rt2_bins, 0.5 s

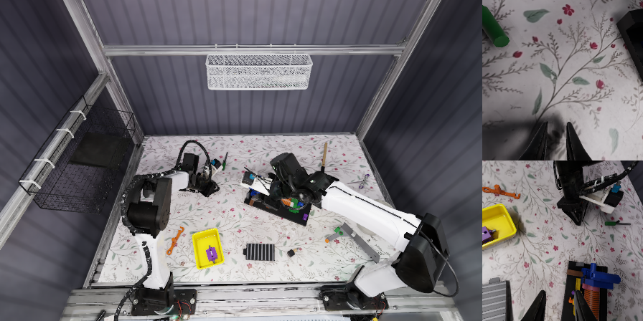R 280 3 198, 32 60 -73, 94 -26 20, 31. L 425 161 16, 31 -54 -78, -71 -68 19, 20. Camera -123 62 872, 63 -1 -78, -2 -100 0

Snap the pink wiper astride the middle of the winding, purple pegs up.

0 128 131 128 128 127 130 169 125 166 129 139 140 186 199
